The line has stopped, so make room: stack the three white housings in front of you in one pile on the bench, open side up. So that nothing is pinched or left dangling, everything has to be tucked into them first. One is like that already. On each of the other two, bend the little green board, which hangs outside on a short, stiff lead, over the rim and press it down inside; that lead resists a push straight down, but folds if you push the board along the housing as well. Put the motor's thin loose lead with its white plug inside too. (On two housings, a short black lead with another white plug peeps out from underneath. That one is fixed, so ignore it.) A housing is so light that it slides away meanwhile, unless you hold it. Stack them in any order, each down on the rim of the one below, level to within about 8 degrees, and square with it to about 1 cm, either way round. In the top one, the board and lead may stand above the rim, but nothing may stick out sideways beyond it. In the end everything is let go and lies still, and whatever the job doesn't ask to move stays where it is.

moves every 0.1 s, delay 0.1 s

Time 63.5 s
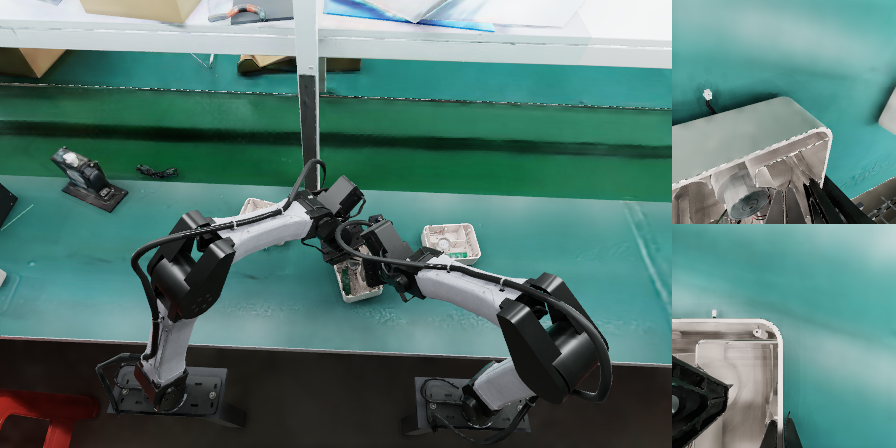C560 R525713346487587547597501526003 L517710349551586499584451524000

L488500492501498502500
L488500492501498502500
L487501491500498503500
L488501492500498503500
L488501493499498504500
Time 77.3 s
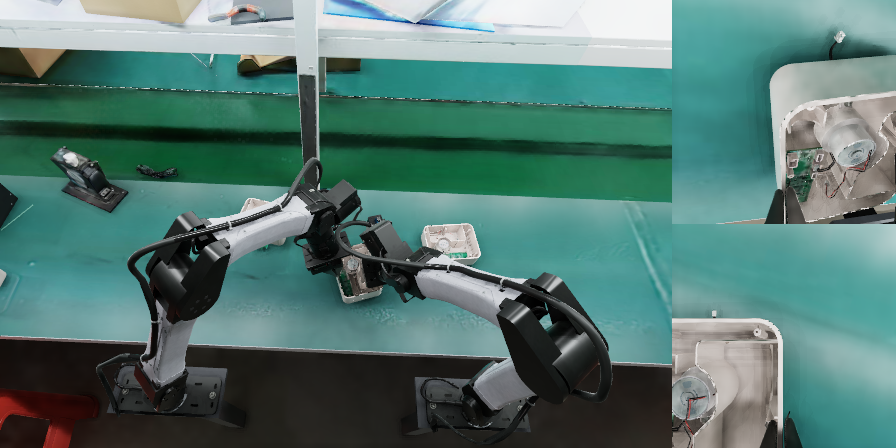C560 R524713346486587547596501527003 L503710339526596486594479529000

L513466501503501490500
L513467501503501490500
L513467502504501490500
L511472501503501491500
L508483499501501494500
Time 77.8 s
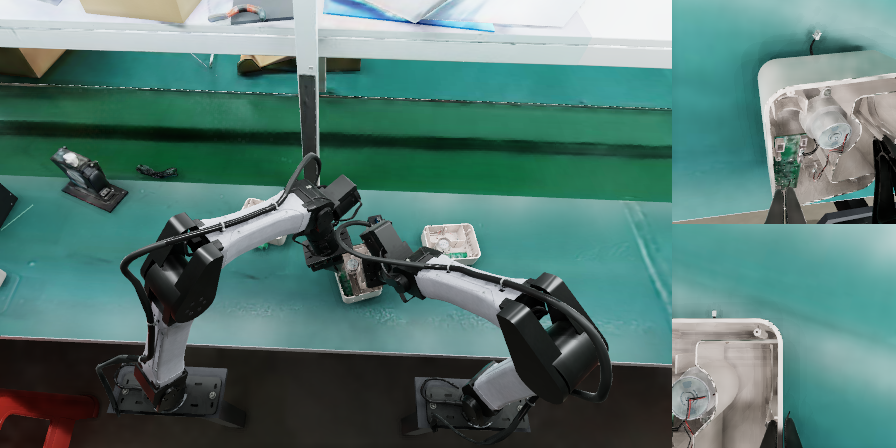C560 R524713346486587547596501527003 L505703340531594489592473528000

L504495497
L502503497
L501503498
L500504499
L500504499
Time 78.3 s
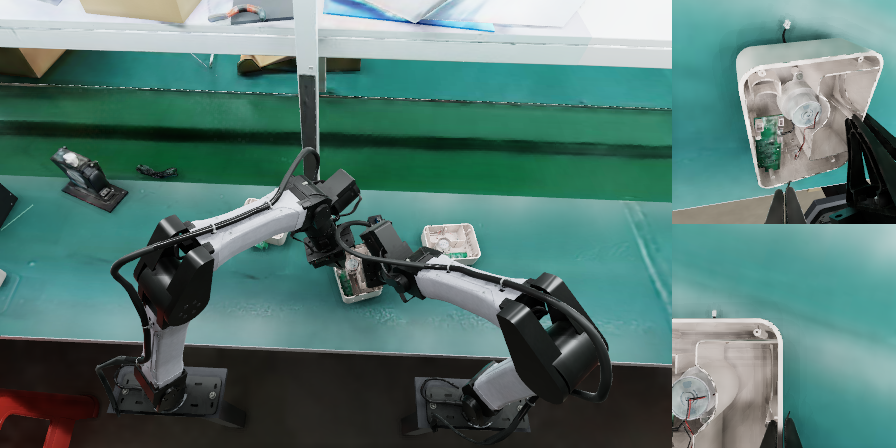C560 R524713346486587547596501527003 L506701339534593489591470527000

L500504499
L499504499
L499504499
L499504499
L500503499
L499503499
L488496506500500501518
L476488511500500501518
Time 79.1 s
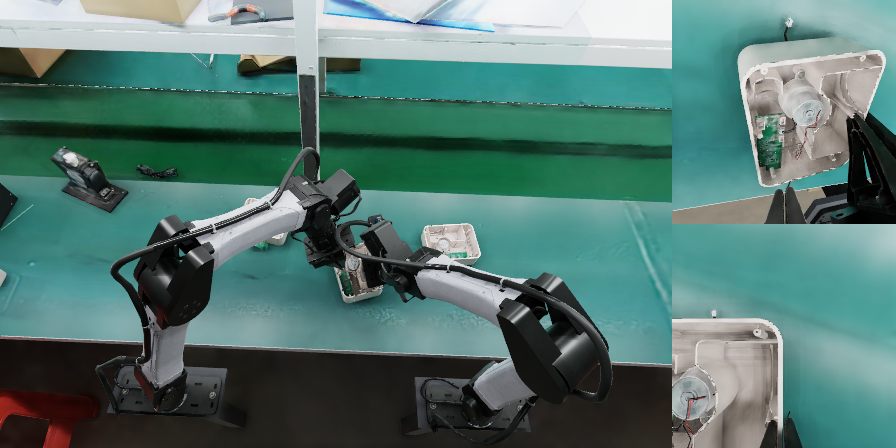C560 R524713346487587547597501526003 L505701339533594488592471527006

L474484515501500500513
R508490505500493500498 L474483525509504501500
R516480510500485500497 L477483528517508502500
R523470515500478501498 L474486532522512505500
R520462519501472503497 L470489535525512508500
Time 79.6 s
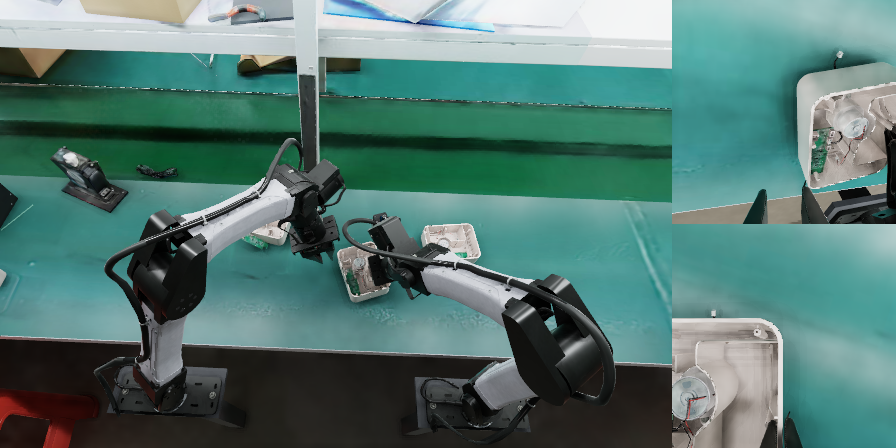C560 R533712347489589544595497530003 L495699345528596491594474521018

R501465515503474507497 L476492528520509506500
R495465515504471509497 L472497526519509508500
R499467514503469509497 L469499528520510510500
R505467517503467509497 L465498533523511511500
R504468519504465509497 L463497535524511512500
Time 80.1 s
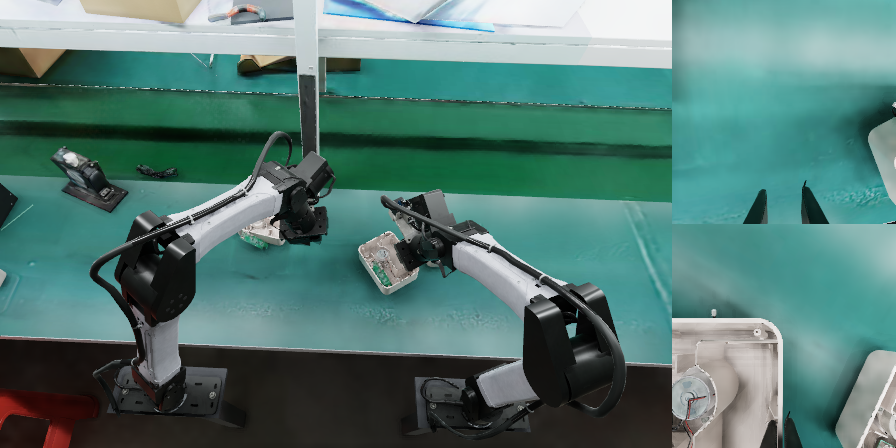C560 R543704353480590538585497553003 L488700357521597512598479501018

R502474517503463509497 L461496534524511513500
R502479516502462509498 L461496533524512513500
R504480517503463510498 L460497533524512514500
R504478519505463511497 L460497532523512514500
R504479520506463511497 L469495521516508512500
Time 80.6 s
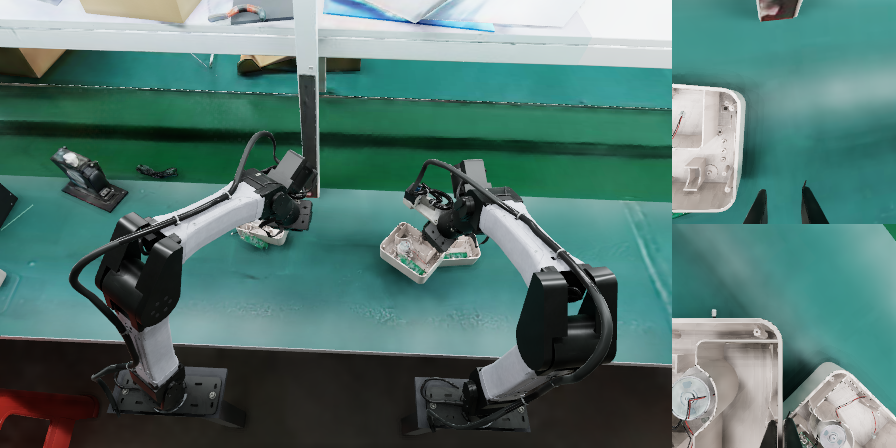C560 R554699358468592523561502579003 L477702371515591538598491482018

R504480520506464512497 L479494510509505509500
R506483521506465512498 L488492504506502505500
R509486523507466512497 L492491503505500502500
R509490523508468512497 L492491503505499501500
R507493521508472511497 L493491503504499501500
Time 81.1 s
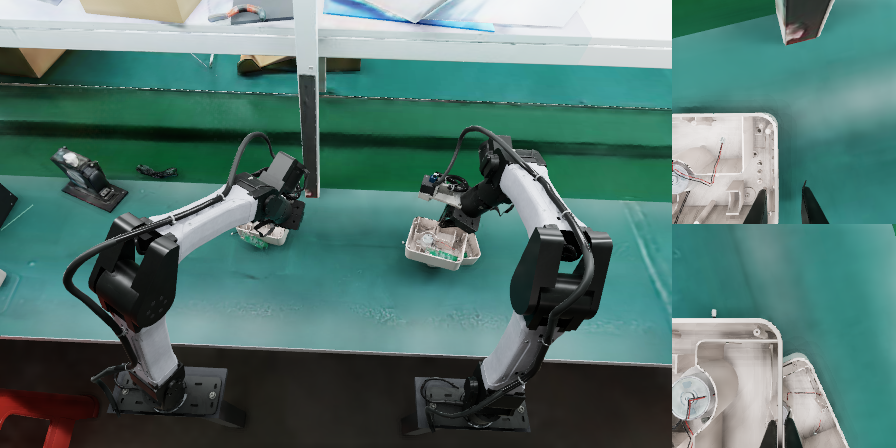C560 R563697364460591507531506595003 L473702373511590541597499476018

R503494518508476511498 L494492502503499500500
R497493514507483511497 L496496502
R496493512506486511498 L497500501
R495494510504488511497
R496495510504490511498
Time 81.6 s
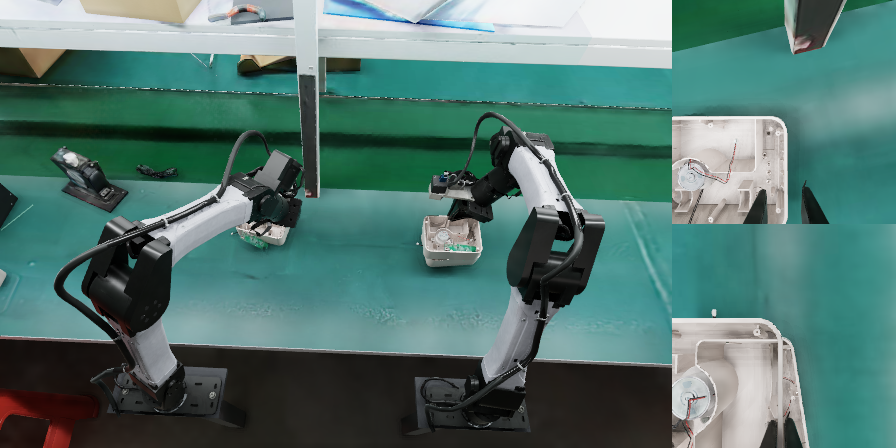C560 R568698368458591498507505600003 L471700374510589544597500477018

R496496510504491511498
R496495509503492510498
R496495509503493510498
R496496509503493510498
R495495507503496510498
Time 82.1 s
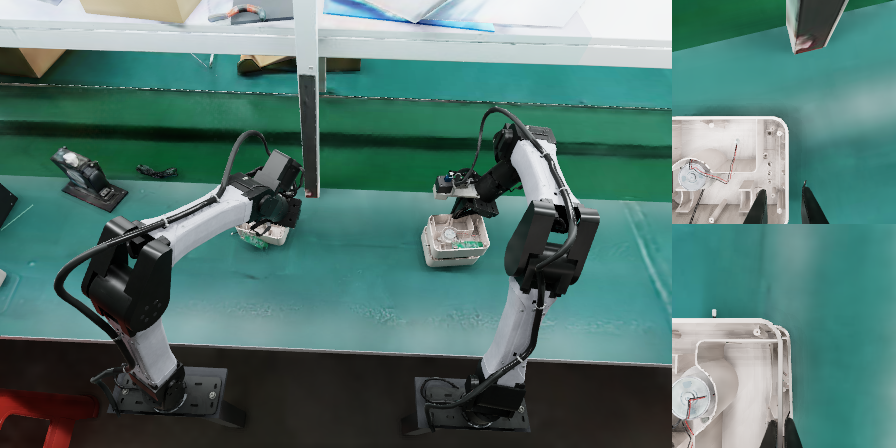C560 R572699370457590493495505600003 L471700374510589544597500477018

R493495506503498509498
R491493505503499509498
R490493505502500509497
R490493505502500509498
R490494504502501509498
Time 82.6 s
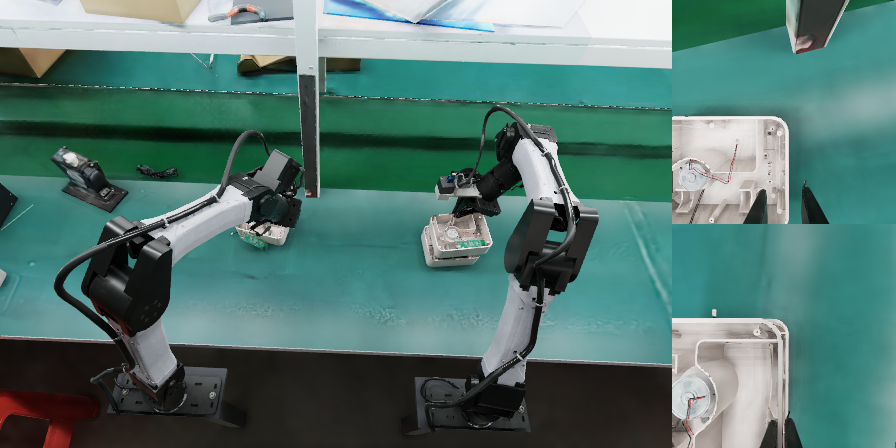C560 R572699370457590493492504600003 L471700374510589544597500477018

R491495503501501508498
R492496502501501507498
R493497502501501506498
R495497502501500504498
R498499501
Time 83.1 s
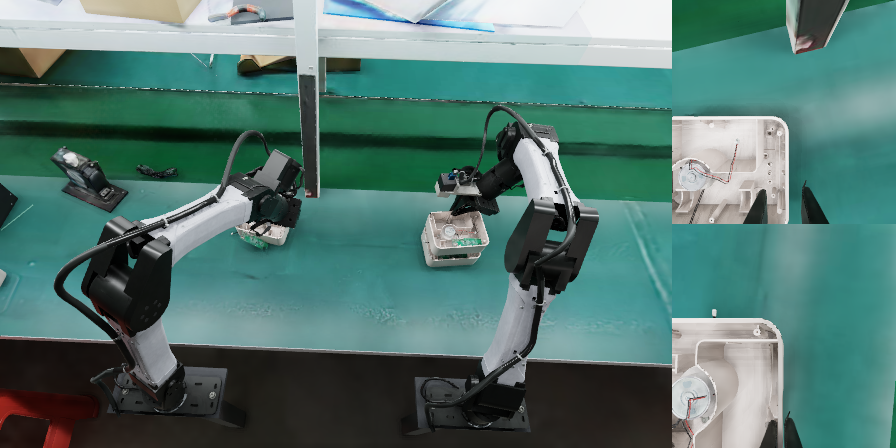C560 R570698371451587495492502600003 L471700374510589545597500477018

hold
hold
hold
R502503500 L502514503
R504506500 L503528506
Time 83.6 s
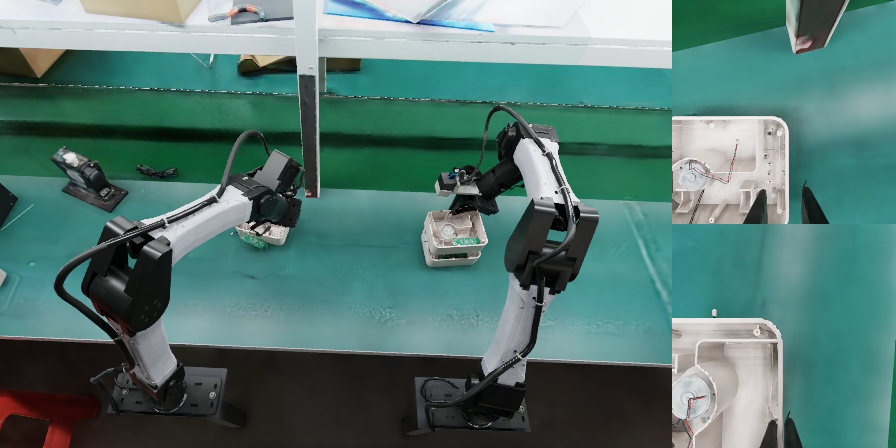C560 R570698371450586495492501600003 L472700374511589545597500477018

R504511500 L502536504
R503514500 L499541499496500503500
R501516498 L498537496495500503500
R500517495497500500498 L498529497496500503500
R500514494497500500498 L499521498497500502500
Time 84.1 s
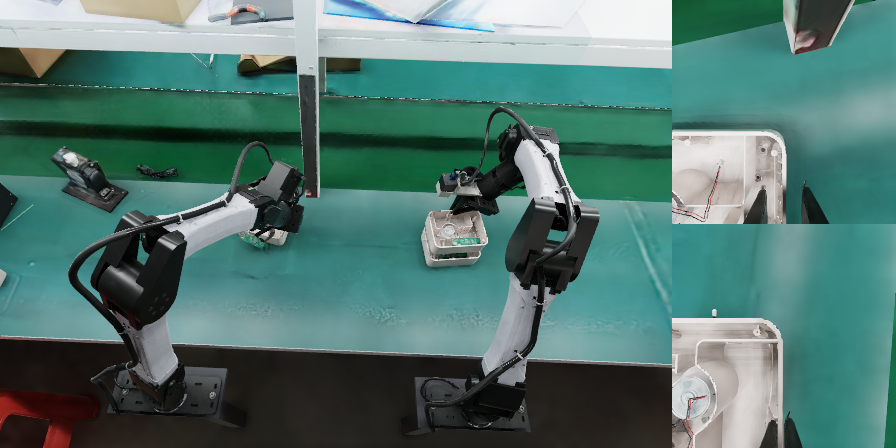C560 R571700372450586496492500600003 L472709376512588547597499477018

R500511495 L499516498497500502500
R500508495 L499514498497500502500
R500508495 L499513498497500502500
R500508495 L499513498497500502500
R500508495 L499513498497500502500
R500505496498500499516 L500510498
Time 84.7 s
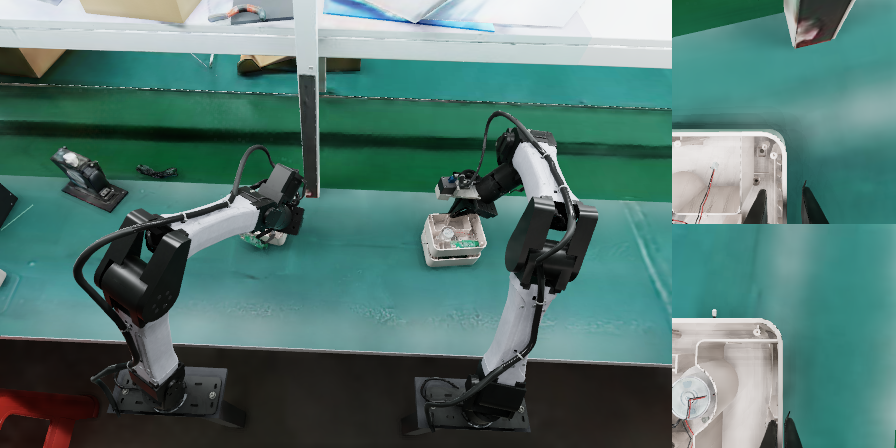C560 R571702372450586495492501600003 L472711376511588546597500477018

R500503498499500499516 L500505499
R500503498499500499511
hold
hold
hold
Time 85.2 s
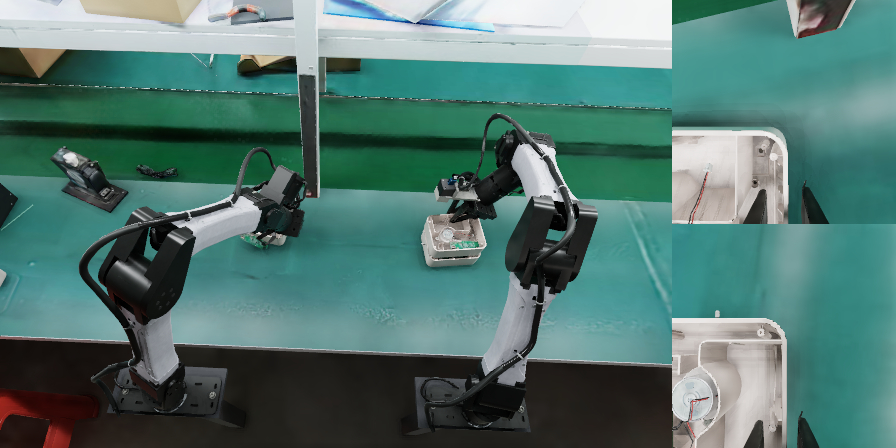C560 R571703371449586494492502600018 L472713375510589544597500477018

L500500500500500500482
L500500500500500500482
hold
hold
hold
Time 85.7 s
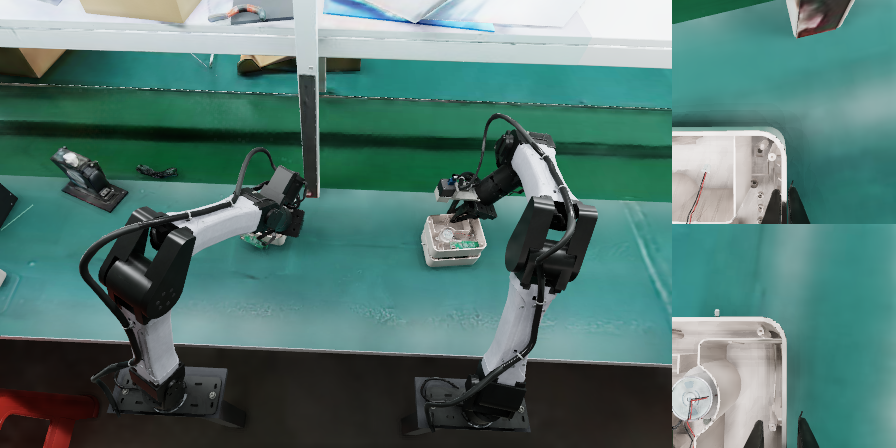C560 R571703371450586494492502600018 L472713375510589544597500477003

hold
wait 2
R500488500
R500476500
R501467502 L500496500
R501464507505500500500 L500493500
